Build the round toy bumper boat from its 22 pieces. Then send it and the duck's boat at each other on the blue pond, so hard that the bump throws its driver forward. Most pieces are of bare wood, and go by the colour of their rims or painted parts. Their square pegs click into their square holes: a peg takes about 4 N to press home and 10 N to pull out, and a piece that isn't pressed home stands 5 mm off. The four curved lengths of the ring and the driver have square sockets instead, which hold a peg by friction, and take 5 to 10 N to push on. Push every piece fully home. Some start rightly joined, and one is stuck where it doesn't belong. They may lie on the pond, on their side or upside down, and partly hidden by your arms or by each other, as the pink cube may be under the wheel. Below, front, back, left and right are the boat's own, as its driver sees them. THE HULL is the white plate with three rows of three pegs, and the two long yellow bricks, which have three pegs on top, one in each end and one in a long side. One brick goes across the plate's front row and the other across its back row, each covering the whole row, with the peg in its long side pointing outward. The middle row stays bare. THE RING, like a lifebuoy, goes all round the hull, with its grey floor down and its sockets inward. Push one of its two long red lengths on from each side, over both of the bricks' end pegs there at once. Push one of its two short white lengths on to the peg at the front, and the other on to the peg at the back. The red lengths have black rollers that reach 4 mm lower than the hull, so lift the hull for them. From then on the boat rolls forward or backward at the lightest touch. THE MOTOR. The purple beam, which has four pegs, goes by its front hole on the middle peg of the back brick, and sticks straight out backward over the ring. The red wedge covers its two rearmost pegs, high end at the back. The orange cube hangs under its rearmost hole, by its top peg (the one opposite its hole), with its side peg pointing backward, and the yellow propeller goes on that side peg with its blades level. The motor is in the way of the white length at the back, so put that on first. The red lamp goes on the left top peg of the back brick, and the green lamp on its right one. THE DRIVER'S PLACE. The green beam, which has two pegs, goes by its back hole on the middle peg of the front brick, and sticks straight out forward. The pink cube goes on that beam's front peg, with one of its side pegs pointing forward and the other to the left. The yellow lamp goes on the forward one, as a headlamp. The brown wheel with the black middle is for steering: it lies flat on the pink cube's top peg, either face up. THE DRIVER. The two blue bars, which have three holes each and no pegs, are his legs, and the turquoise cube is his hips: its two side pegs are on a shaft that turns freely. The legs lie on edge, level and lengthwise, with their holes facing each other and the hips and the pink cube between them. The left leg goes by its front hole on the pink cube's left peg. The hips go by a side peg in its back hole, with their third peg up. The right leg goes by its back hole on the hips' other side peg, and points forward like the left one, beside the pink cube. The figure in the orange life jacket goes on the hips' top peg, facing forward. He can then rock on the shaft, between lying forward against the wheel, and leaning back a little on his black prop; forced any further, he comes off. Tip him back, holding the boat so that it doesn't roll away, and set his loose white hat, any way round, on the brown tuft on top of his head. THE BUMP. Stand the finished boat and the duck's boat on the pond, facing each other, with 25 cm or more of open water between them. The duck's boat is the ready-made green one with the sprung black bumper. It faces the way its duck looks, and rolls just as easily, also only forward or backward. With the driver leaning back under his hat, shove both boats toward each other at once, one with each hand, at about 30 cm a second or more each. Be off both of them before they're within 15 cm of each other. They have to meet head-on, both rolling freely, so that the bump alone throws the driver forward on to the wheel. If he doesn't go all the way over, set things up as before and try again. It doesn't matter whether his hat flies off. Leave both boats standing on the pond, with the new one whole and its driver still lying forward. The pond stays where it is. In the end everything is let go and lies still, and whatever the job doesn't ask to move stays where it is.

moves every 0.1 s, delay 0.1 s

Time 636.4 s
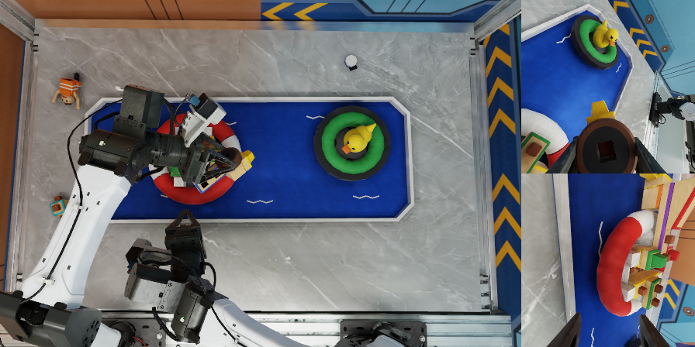C585 R458695245486572568493431572052 L482672273584554494536435433051

R505528516501509493500 L481520510547536508490
R508528500497504492500 L481519508545537507490
R505527490494501493500 L482519508543538506490
R503526485494499493500 L483521506537534506490
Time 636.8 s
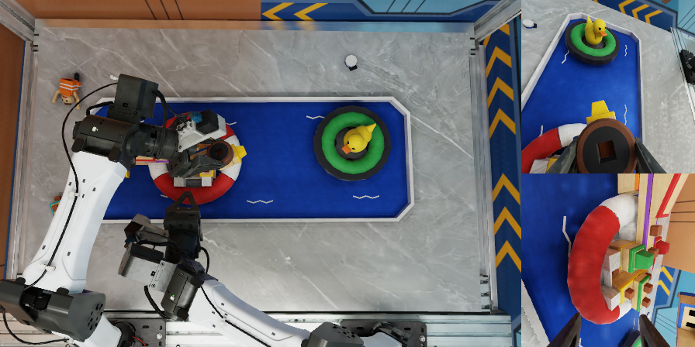C585 R458696254495567574500426568052 L477674276579561493505481402051

R502526484493499493500 L484523503531530505490
R503526485493499493500 L488529501520521505490
R503526485493499493500 L491533503512514504490
R503526485493499493500 L496526502506508503490
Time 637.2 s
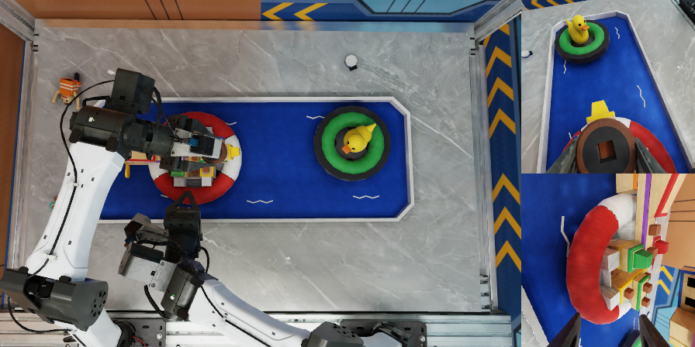C585 R458695254495567574501426567052 L474678277576565491481508402051

R503526484493499493500 L499520500501504502490
R503526484493499493500 L499515501
R504525487494499493500 L499513502
R503522487494499494500 L498513503
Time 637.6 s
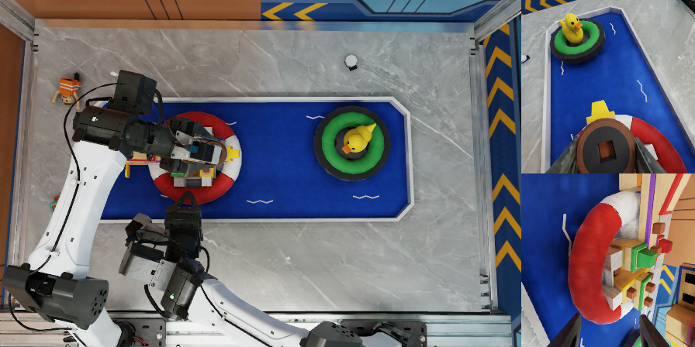C585 R459697254496568573501427568052 L474680277575565490478510403051

R503521488494499494500 L498513503
R503521488494499494500 L499513503
R503521488494498494500 L499513502
R503521488494498494500 L499513502
R503521488494498494500 L498513503
R503521488494498494500 L498514503
R503521488494498494500 L498513503
R503521488494498494500 L499513502
R502520488495498494500 L499513502
R502516490496499496500 L499513502
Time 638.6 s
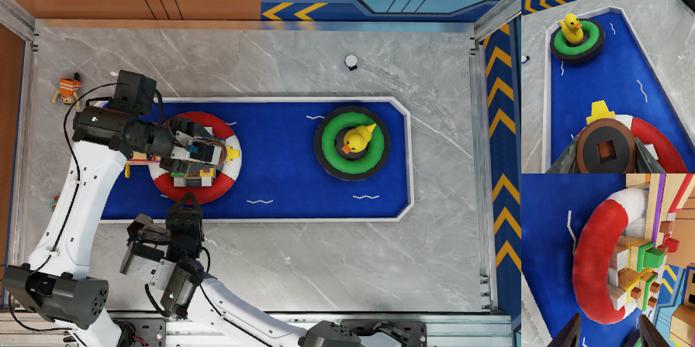C585 R459700252497570571498428570052 L474680277575565490478511403051

R501509493497499498500 L498513503
R501503496 L498514503
R501502498 L499513503
R502502498 L499513502
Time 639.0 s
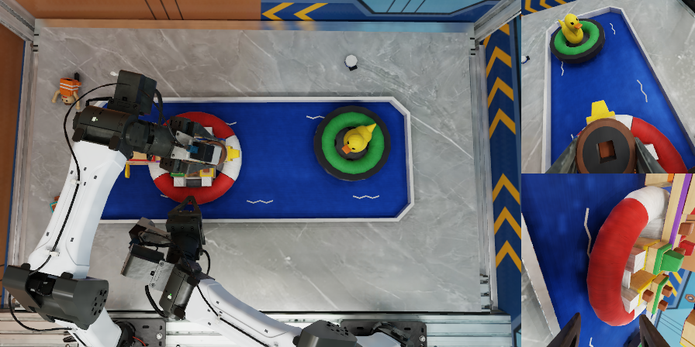C585 R459701251498571570496430571052 L474680277575565490478511403051

R502502498 L499513502
R502502498 L498513503
R502502498 L499513503
R502502498 L498513503
R502502498 L499513502
R502501499 L499513503
R502501499 L499513502
L498513503
L498513503
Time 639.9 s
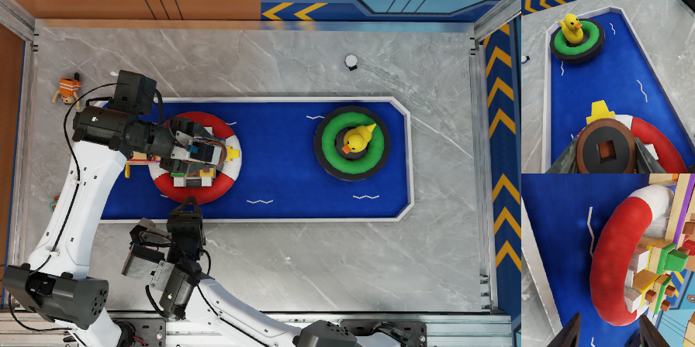C585 R459702251498572570496430572052 L474680277575565490478511403051

L499513503
L499513502
R500504503 L499513502
R500508505499500499500 L498513503
R500510507 L498513503498500502490
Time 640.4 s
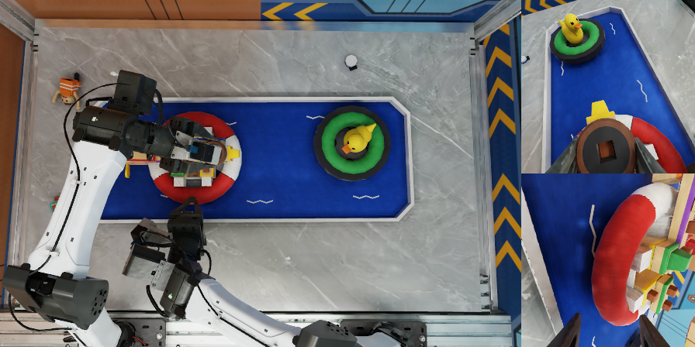C585 R460703250498572569496431572052 L474680277575565490478511403051

R498510506 L498513503
R497511507 L499513502
R497511508 L499513502498500502490
R497508509 L499513502498500502490
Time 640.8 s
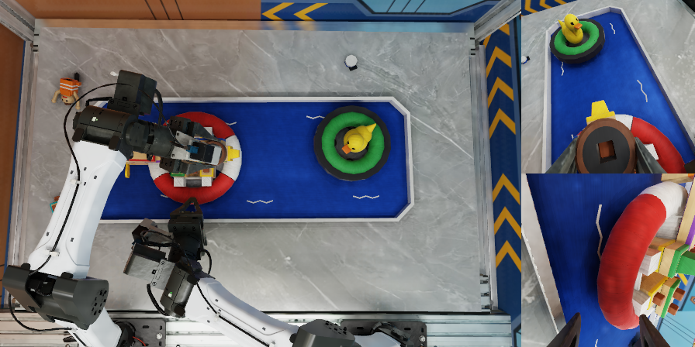C585 R460705250499573569495432573052 L474680277575565490477511403051

R497503507 L498513503498500502490
R496498504501499501500 L498513503498500502490
R496497504 L499513503498499502490
R496497504 L499513502497499502490
R496497504 L499513502497499502490
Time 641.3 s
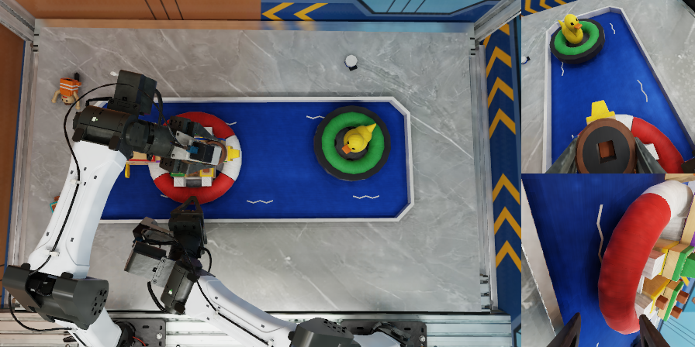C585 R459706251499573568495432573052 L474680277575565490477512403051

R496497504 L498513502497499502490
R496497504 L498513502497499502490
R496497503 L498513502497499502490
R497497503 L499513502497500502490
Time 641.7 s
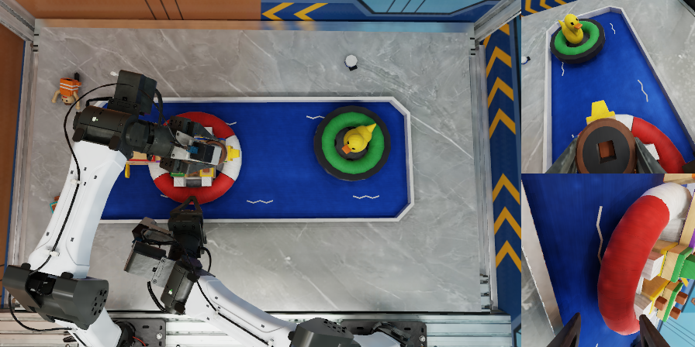C585 R459706251498573569495431573052 L474680277575565490477512403051

R497498503 L499513502497500502490
R497498503 L499513502497500502490
R497498503 L499511502498499502490
R498498503 L498510502498499502490
